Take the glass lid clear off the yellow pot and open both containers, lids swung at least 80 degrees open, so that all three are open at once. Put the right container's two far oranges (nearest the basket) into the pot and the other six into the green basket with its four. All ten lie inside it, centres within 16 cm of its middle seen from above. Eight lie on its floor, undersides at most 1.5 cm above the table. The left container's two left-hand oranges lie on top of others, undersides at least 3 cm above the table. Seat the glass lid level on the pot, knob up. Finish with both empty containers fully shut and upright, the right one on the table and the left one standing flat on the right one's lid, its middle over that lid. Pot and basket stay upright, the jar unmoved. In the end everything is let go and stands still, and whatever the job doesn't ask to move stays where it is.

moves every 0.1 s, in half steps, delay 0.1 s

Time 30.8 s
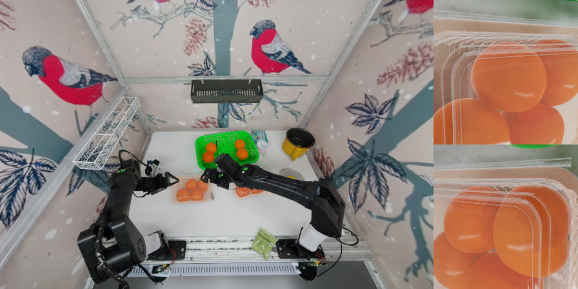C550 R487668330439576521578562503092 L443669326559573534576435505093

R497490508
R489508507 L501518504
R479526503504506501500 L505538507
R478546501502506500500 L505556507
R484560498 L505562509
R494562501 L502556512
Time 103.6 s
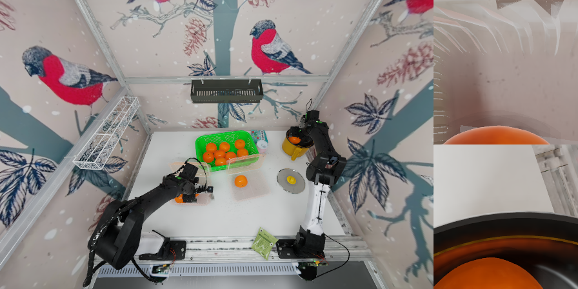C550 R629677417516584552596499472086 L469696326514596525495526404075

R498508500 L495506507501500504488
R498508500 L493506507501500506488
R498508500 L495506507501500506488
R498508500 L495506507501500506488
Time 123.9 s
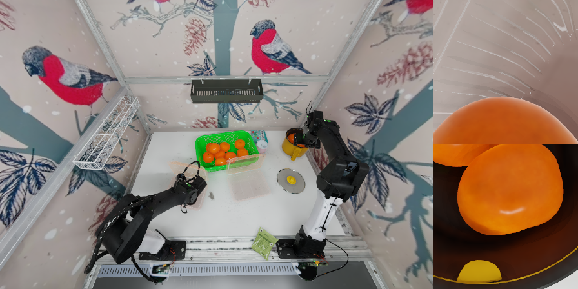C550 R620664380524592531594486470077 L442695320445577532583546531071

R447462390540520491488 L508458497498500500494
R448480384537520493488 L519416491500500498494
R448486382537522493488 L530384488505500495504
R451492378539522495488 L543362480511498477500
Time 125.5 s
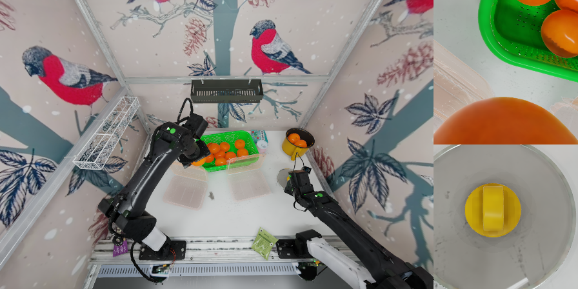C550 R597677330534575556587496451044 L481634344513594531584473546071

R501492508512500500500 L633536630485486433500
R504496503508502501500 L620544612490490442500
R504498501506502501500 L608548596497490451500
R504498499506502501500 L584548564501496464500
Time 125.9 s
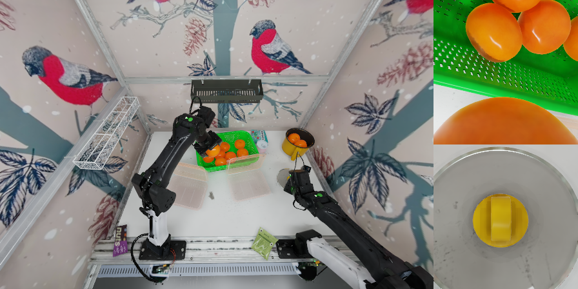C550 R597677331534574558588498452044 L494644359530592525574461555071

R504498499506502499500 L572548548504498472500
R504498499506502499500 L554534536505500480500
R504498499506502499500 L542516528506502485500
R504498499506502499500 L535502521506504487500
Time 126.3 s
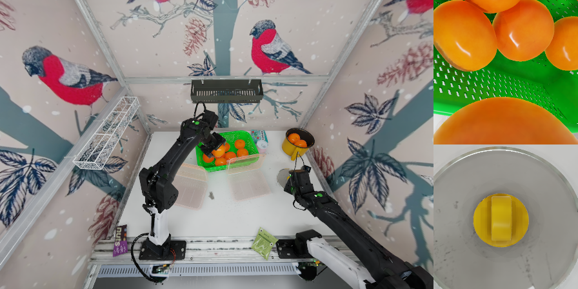C550 R597677331534574558588498452044 L500651365537589526568456558071

R504498499506502499500 L530500516506504489500
R504498499506502499500 L526502514504504488500
R506500497 L527502512501504490500
R506500497 L525502510501504490500
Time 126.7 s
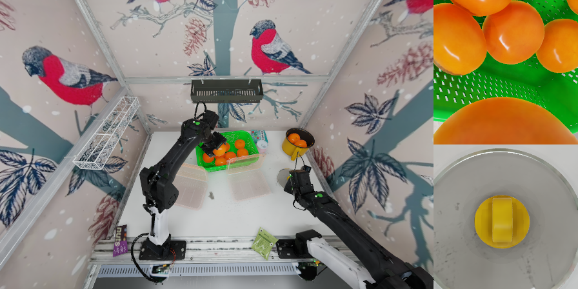C550 R597676331534574559588498452044 L501651366537589527568454557071

R505500497 L525502510501504490500
R504500499 L525502510501504490500
R504500499 L525502510501504490500
R506500499 L525502510501504490500
R505500497 L525502510501504490500
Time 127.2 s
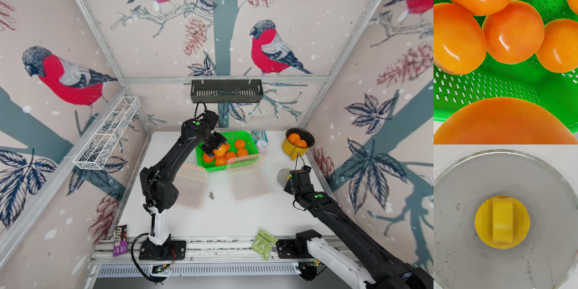C550 R597676331534574559588499452044 L501651366538589527567454558071

R505500497 L521502509501504492500
R505500497 L517502506501504494500
R506500497 L509500505
R506500497 L506494503
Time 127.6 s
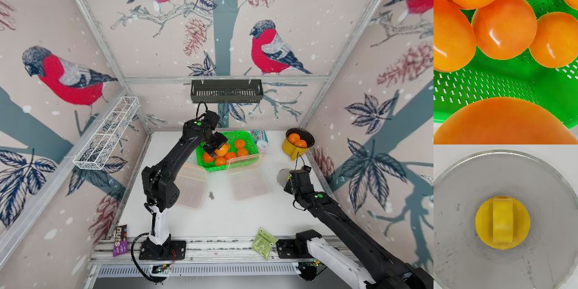C550 R597676331534574559588499452044 L504652366541588526567452557071

R505500497 L504494503
R505500497 L504494503
R505500497 L502494502
R505500497 L502494502
R505500497 L502494502
R505500497 L502494502
R506500497 L502494502
R506500497 L502494502
R506500497 L502496502
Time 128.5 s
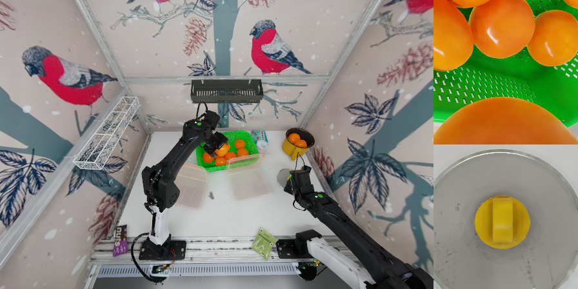C550 R597677331534573559588499452044 L504652366541587526567452557071

R504500499 L502496502
R504500499 L502496502
R512508516 L499498504508512503500
R520518531 L497498506515526508500
R530534559502498500500 L495502509524546514500
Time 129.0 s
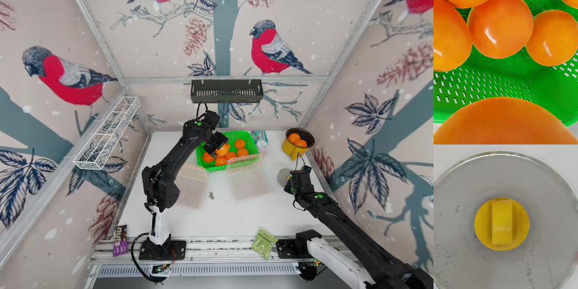C550 R599677332535573559587498450044 L504652367542587526569451553071

R532542577504494501500 L492504511530560518500
R528540585506492501500 L492506513533570521500
R520526586512488502500 L490508515535574521500
R512518572514490502500 L486506514537576521500
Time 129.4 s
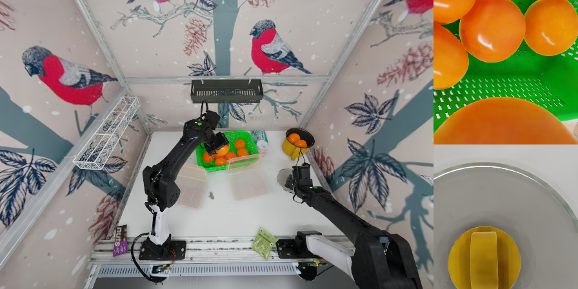C550 R605687341536576554586495450044 L505653368542587525585452523071

R507512562514492502500 L484504514537576521500
R502512547514492502500 L486504514537578521500
R499514534514494502500 L486508514537578523500
R499506522512496502500 L486508512537578523500
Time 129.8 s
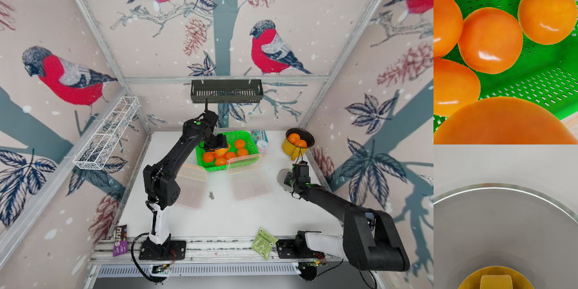C550 R607692348534575557588497452044 L504653370543587525590460484071

R498504512508498501500 L484506510537578523500
R499498508506498501500 L484504510537578523500
R499500506 L484504512537578523500
L484506510535578523500
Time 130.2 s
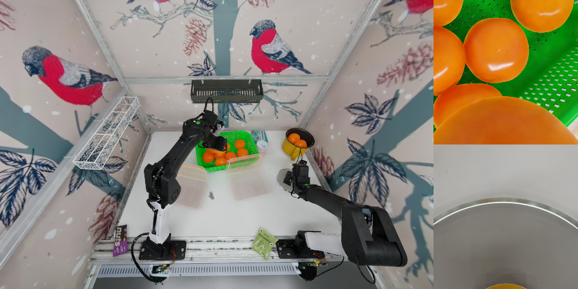C550 R606692349533573560588498453044 L503654371543587525581476446071

L484506510535578523500
R498504500 L484508510535578523500
R498504500 L487506508535578521500
R500504498 L487506508535578521500
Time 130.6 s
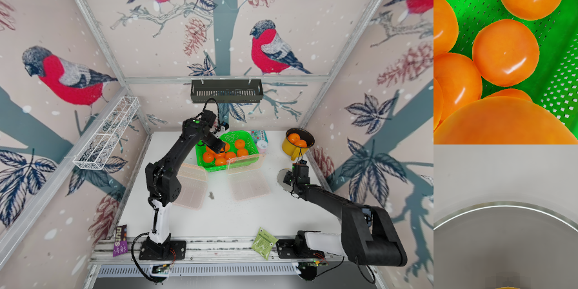C550 R606691349533573560588499453044 L502656372542587524557495418071

R500504498 L486506510535578521500
R500506498 L487504508532570519500
R500504498 L489504507526562516500
R500504498 L492502503517542510500
